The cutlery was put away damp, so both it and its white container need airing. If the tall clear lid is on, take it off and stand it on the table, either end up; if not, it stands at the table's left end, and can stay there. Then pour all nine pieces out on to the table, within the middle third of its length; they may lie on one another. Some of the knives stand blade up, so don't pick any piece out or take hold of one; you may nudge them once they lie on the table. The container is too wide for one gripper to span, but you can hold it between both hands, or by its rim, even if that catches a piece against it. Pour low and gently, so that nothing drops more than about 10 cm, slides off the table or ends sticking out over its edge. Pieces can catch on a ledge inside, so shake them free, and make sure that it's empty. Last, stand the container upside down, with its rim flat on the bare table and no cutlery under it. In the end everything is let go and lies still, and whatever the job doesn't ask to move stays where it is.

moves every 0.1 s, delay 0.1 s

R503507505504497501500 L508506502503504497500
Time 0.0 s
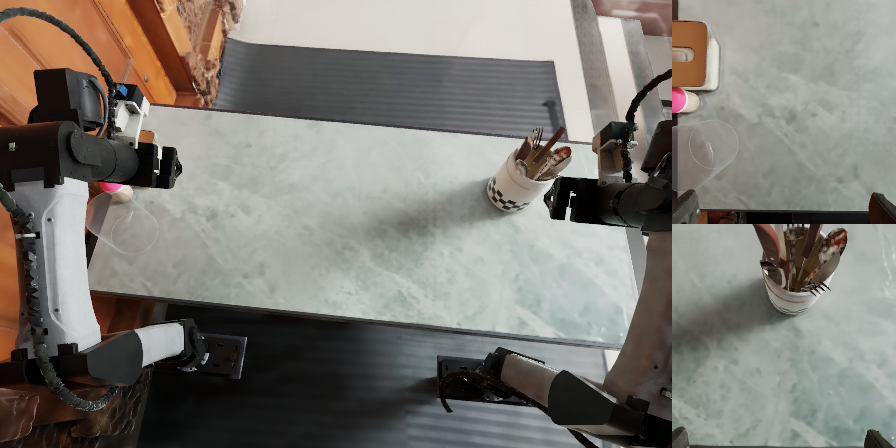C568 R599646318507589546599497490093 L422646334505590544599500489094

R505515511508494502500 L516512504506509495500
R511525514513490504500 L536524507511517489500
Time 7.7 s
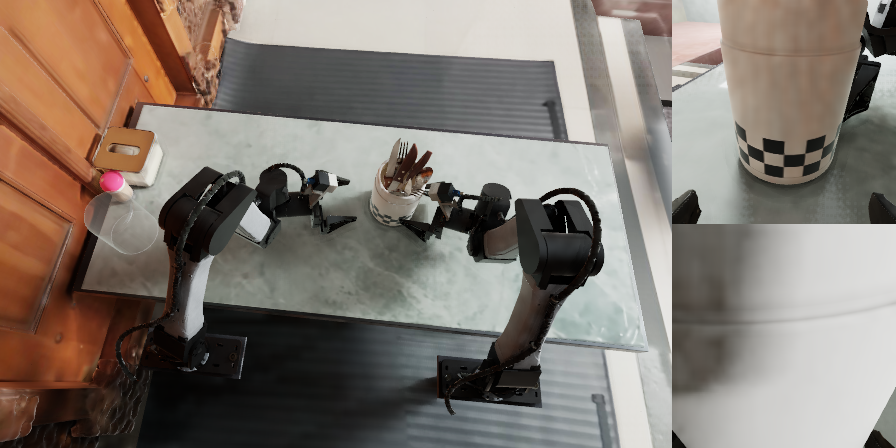C568 R540710346410517539540502592094 L512704347598512514514498401094

R484494494501496501500
R493493496501498501500
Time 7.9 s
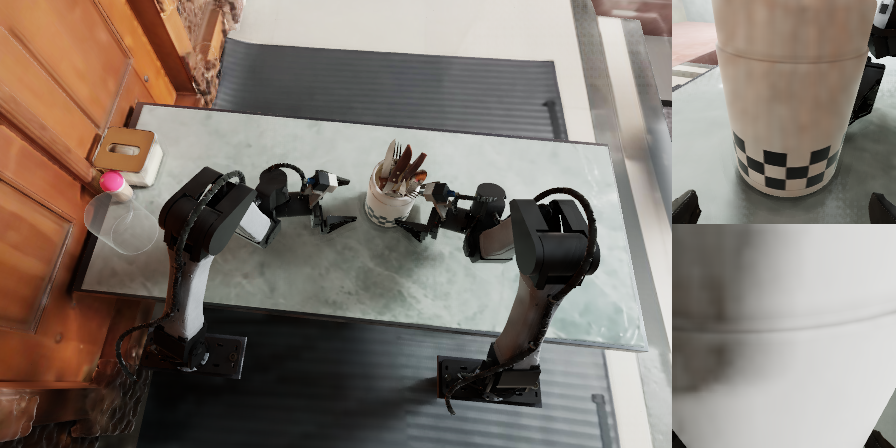C568 R538709345409517538539502592094 L512704347598512514514498401094

R500491498501500502500
R506490499
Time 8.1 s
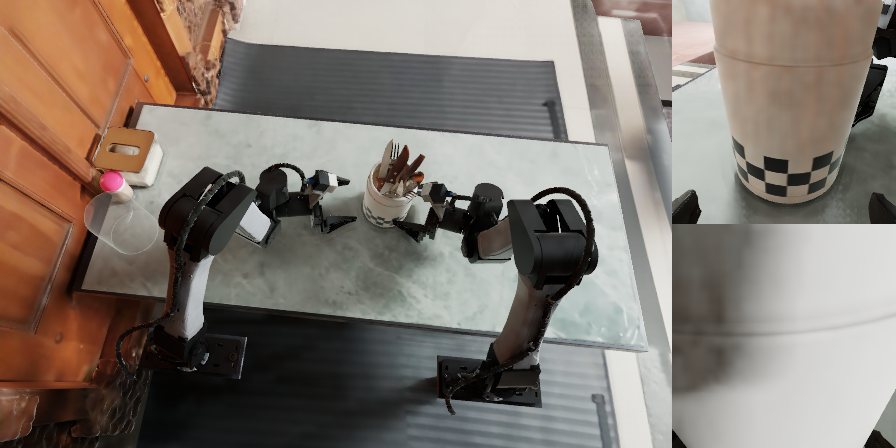C568 R537709345409517538539502592094 L512704347598512514514498401094

R506490499
R508487497502500504500
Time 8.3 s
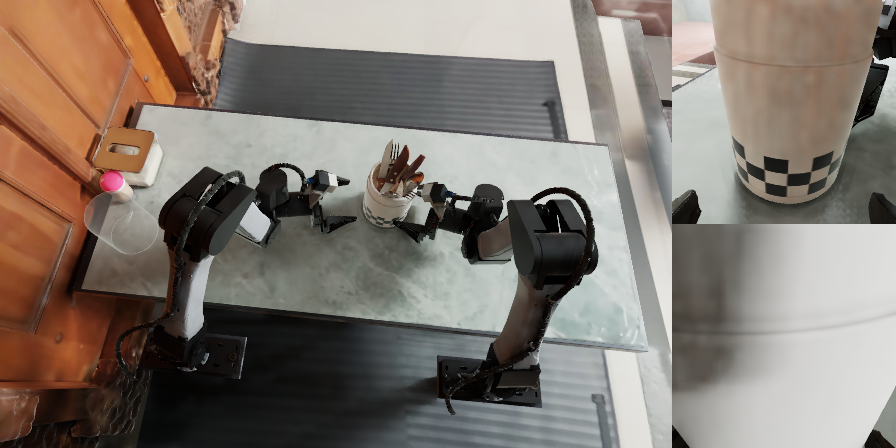C568 R537709345409517538539502592094 L512704347598512514514498401094

R511482495503499505500
R509483495503499505500
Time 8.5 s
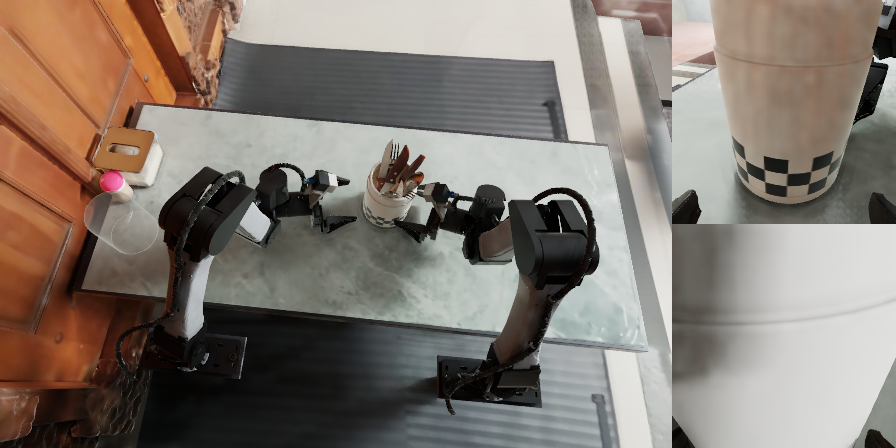C568 R538709345409516539540503592094 L512704347598512514514498401094

R505485497503498504500
R501487497503498503500
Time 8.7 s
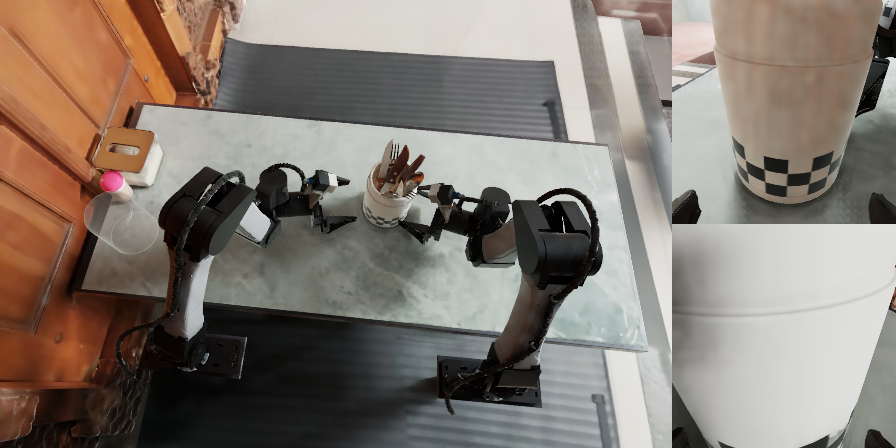C568 R540708344409514540541503591094 L512704347598512514514498401094

R500489497502498502500
R500491497
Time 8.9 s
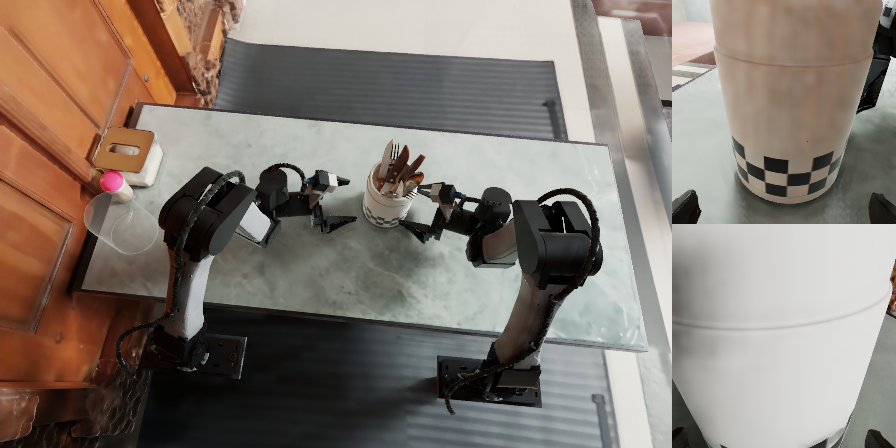C568 R540707344409513540541502591094 L512704347598512514514498401094

R500492498
R500492498
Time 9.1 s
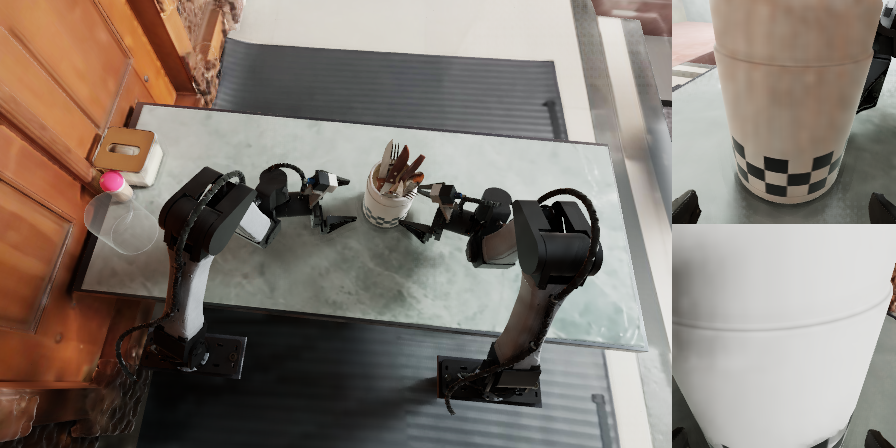C568 R540707344409513540540502591094 L512704347598512514514498401094

R500492498
R500492498
R500492498
R500492498
R501494499
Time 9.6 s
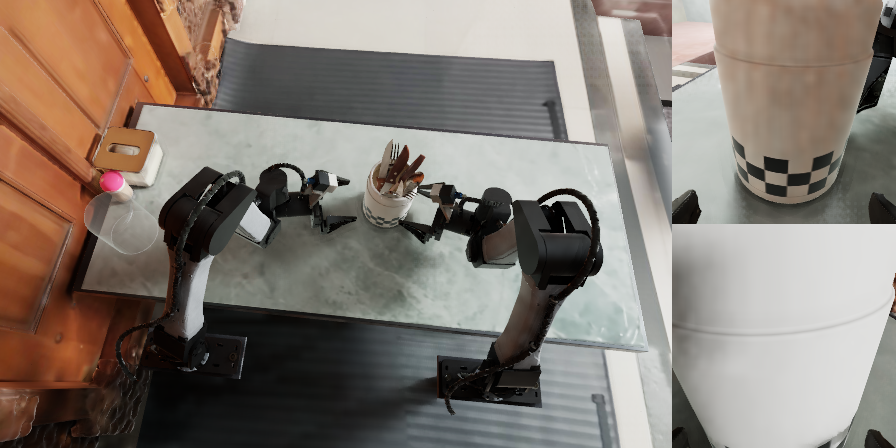C568 R540706344409512539540502592094 L512704347598512514514498401094

R501496500
hold
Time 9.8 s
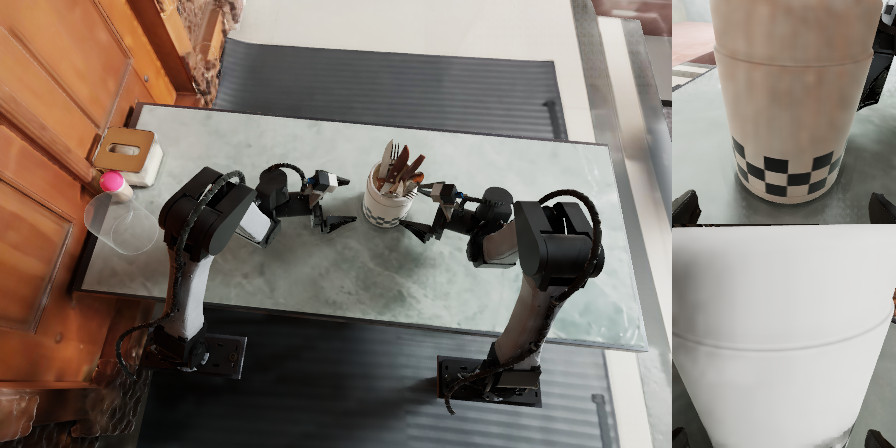C568 R540705344409512539539502592094 L512704347598512514514498401094

hold
hold
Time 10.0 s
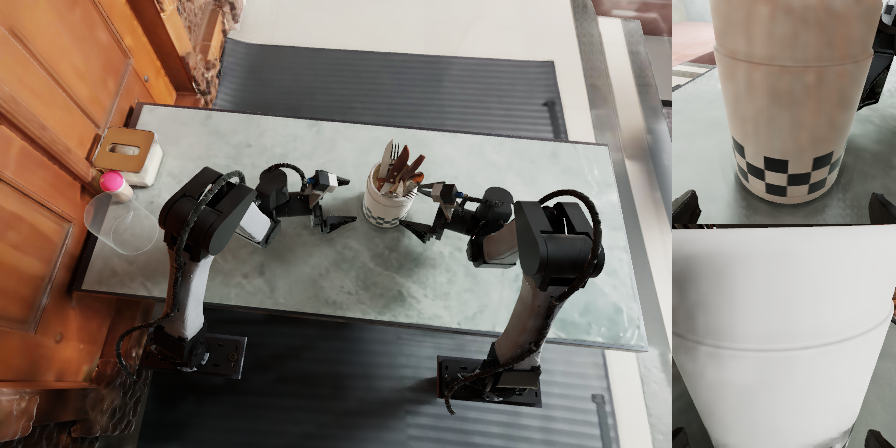C568 R540705343408512539539502592094 L512704347598512514514498401094

R501501500 L514502502
R502502500500502500500 L528504504500502500500
R499502501 L535505506
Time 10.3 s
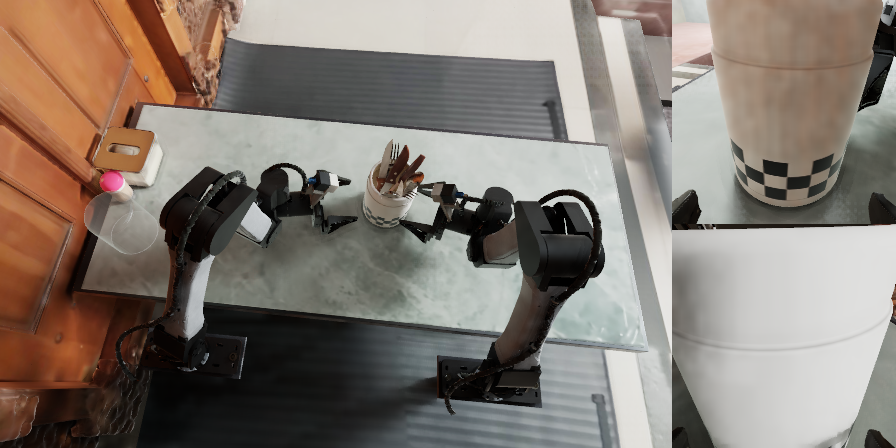C568 R540705343408512539539502592094 L514704347599512512513499401094

R496503503 L532505507
R493503505 L520506508497497502500
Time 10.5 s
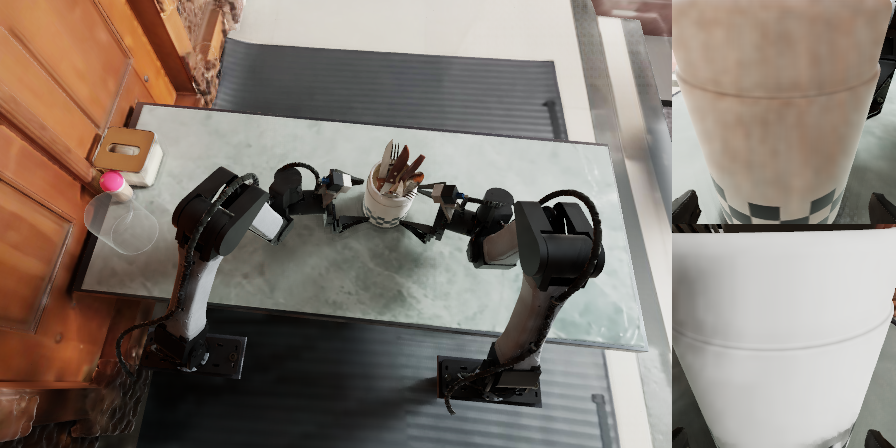C568 R540704343409511539539502592094 L521704346599511509509501400094

R490504506 L514506508496496502500
R487503504500500500500 L512504501497499501500
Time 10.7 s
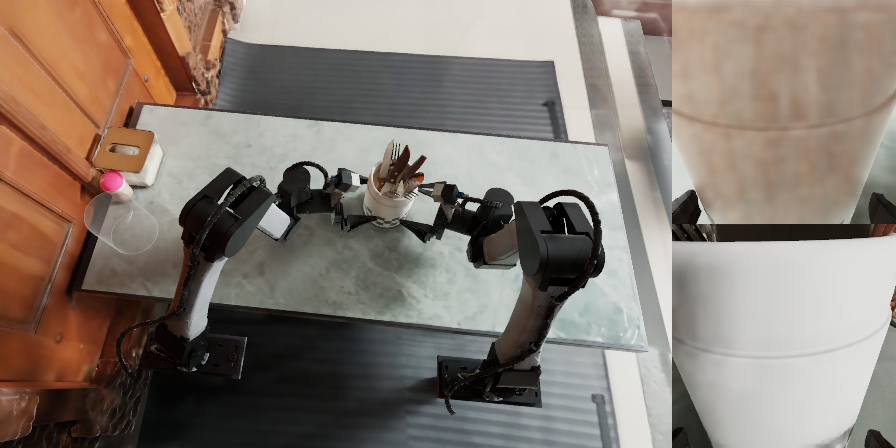C568 R540704344409511539540501592094 L524704347599511509509501400094

R484503501500497500500 L513502494498501501500
R484503498500496500500 L514500489498504500500
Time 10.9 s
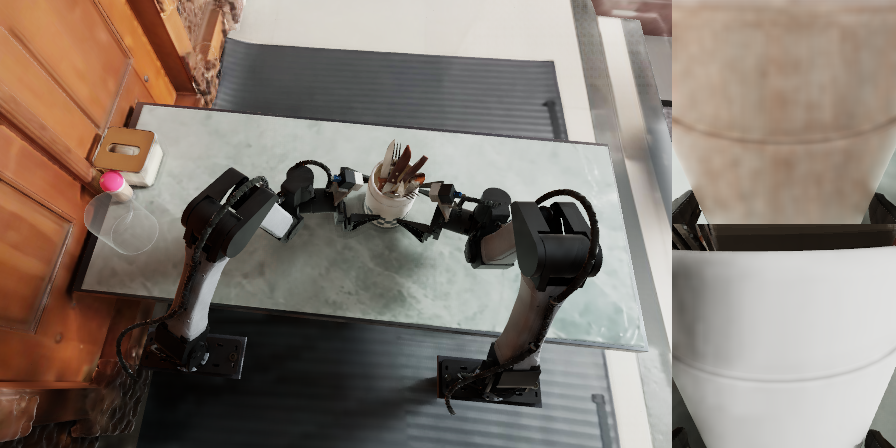C568 R538704344409511540540501592094 L526704348599511510510501400094

R481503494500493500500 L517499484499506500500
R482504492500493501500 L515499484499506500500
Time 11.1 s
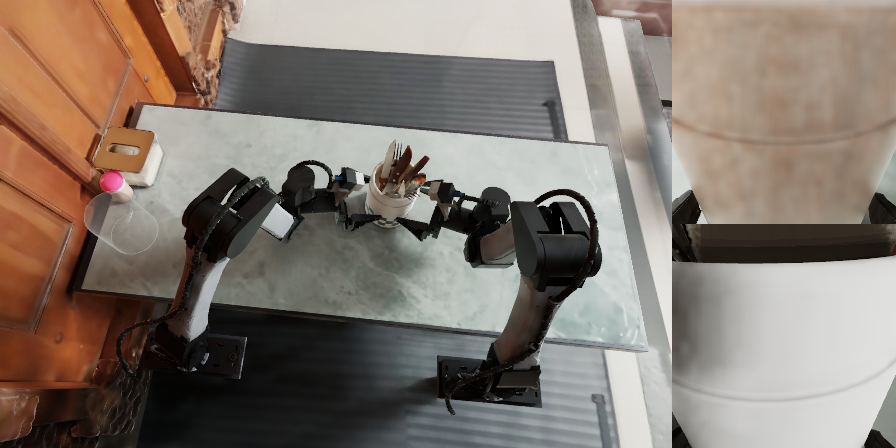C568 R538703344409511540541501591094 L526704348599511510510500400094

R482504492500492501500 L514499485499506500500
R482504492500492501500 L514499485499506500500
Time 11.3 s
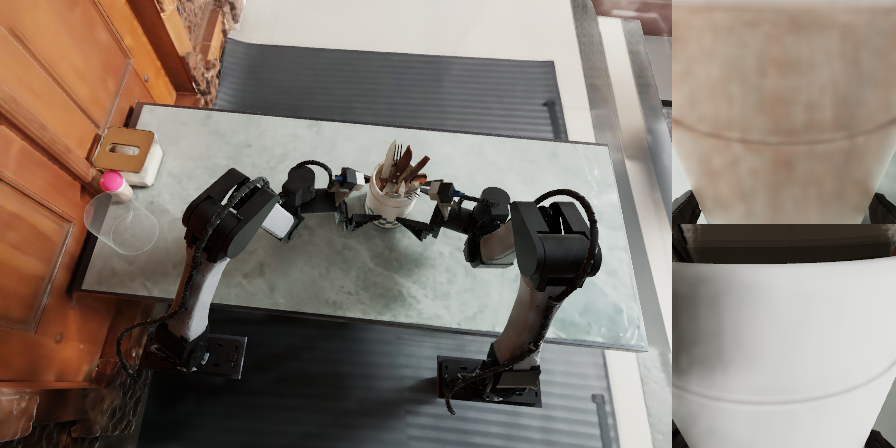C568 R538704345409511540541501591094 L526704348599511510510500400094

R482504492500492501500 L514499485499506500500
R482504492500492501500 L514499485499506500500
R482504492500492501500 L514499485499506500500
R482504492500492501500 L514499485499506500500
R482504492500492501500 L514499485499506500500
R482499492500492501495 L514494485499506500495
R482494492500492501495 L514490485499506500495
R482485492500492501495 L514476485499506499495
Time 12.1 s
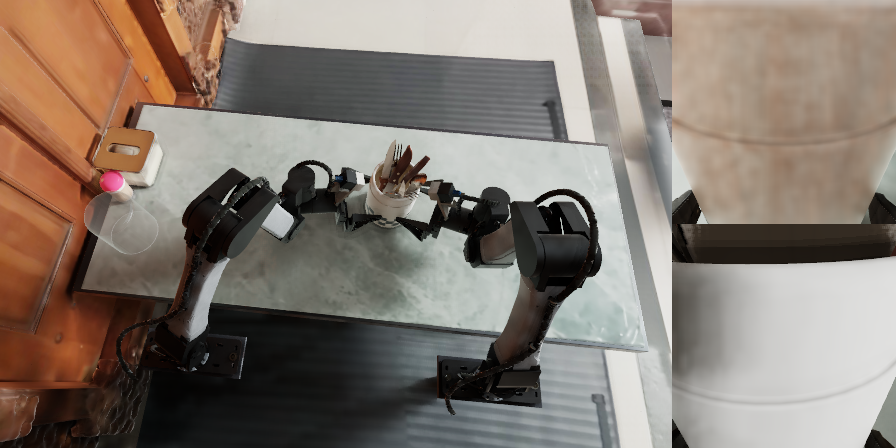C568 R538704345409511540541501591093 L526704348599511510510500400094

R482476492500492501507 L513463486500505498507
R480465488497492502500 L511451482497505498500
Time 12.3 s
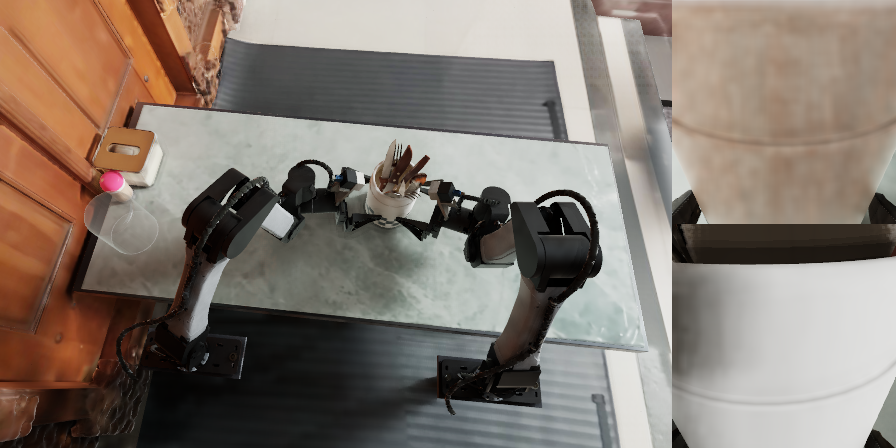C568 R538703345409512540541502591093 L526703348599512509510499400093

R478457484497492503500 L508440479496505496500
R474459475491492503500 L503443470491506497500
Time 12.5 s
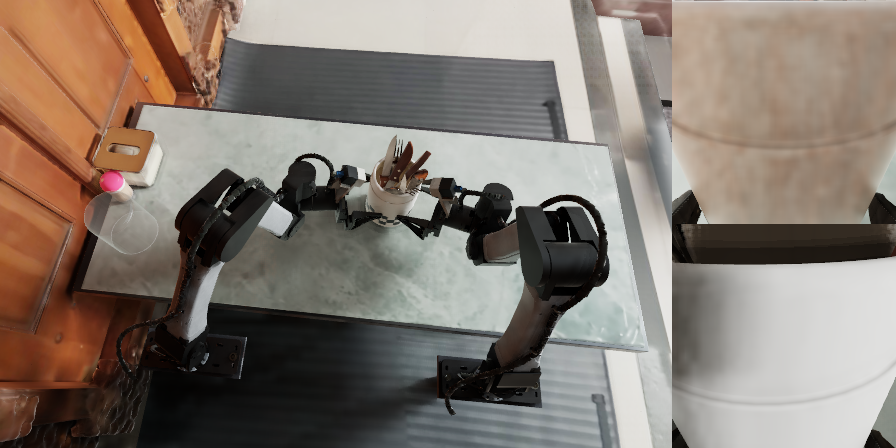C568 R538699344409512540541506591093 L526700347599513509510495401093

R471467468485493504500 L499452464485506498500
R468477462480493504500 L495463458480506499500
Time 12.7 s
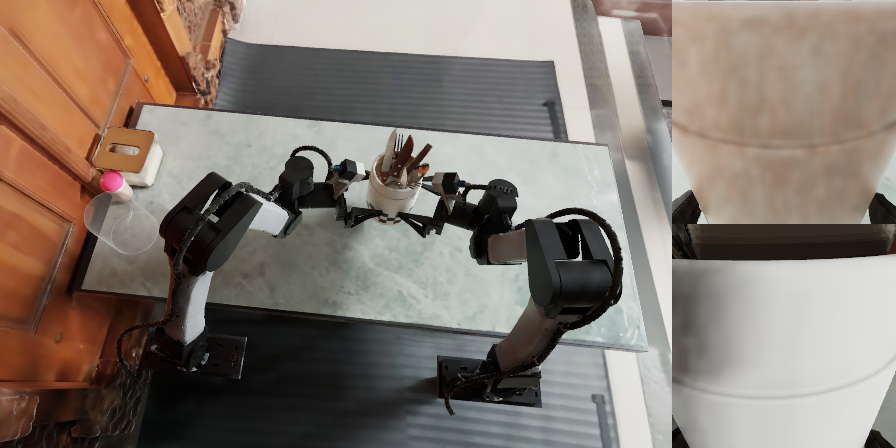C568 R537694343409512540541508591093 L526694346599513509510492401093

R468484460477493505500 L494470457477506500500
R468486461477492505500 L494474458477506500500
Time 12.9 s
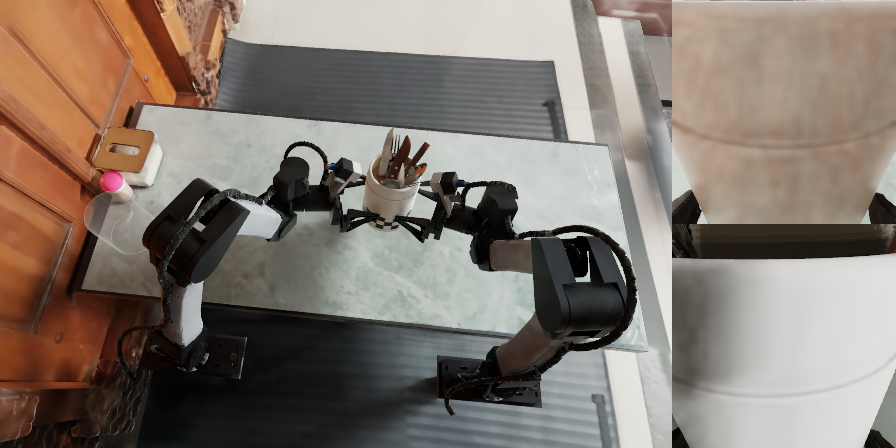C568 R534690337409516539541522588093 L522691340599516506509478403093

R470486463478492505500 L494475460477505500500
R471487465478492505500 L495477462478505500500
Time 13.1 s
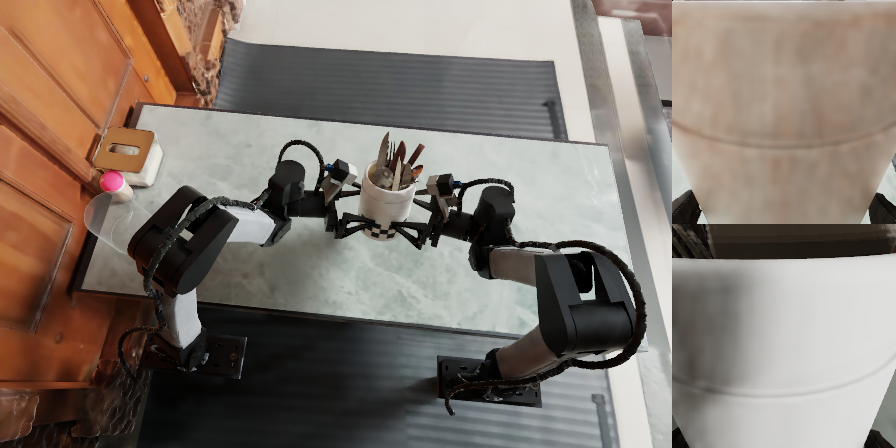C568 R532689332409519536541535584093 L520690335598518503510465407093

R472488466479493506500 L495478464478505500500
R473488468479493506500 L496480466479505500500
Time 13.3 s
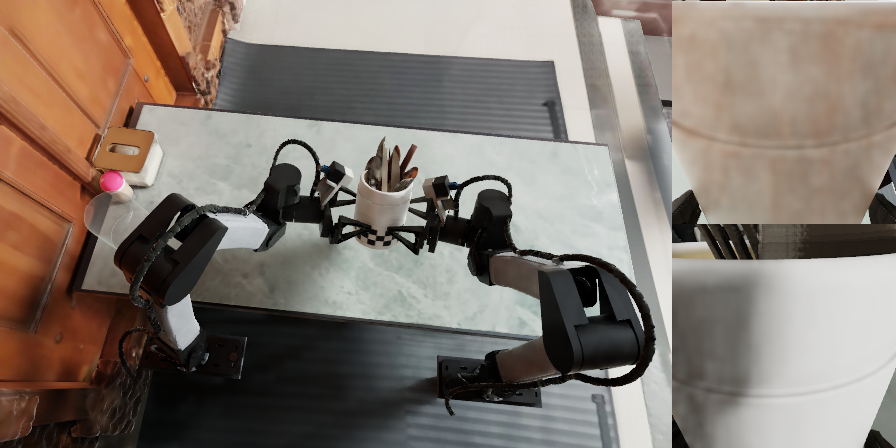C568 R529688328408522534540547579093 L518689331598521501511453412093

R473488469480493506500 L495481467479505499500
R474487471480493506500 L496481469479504499500
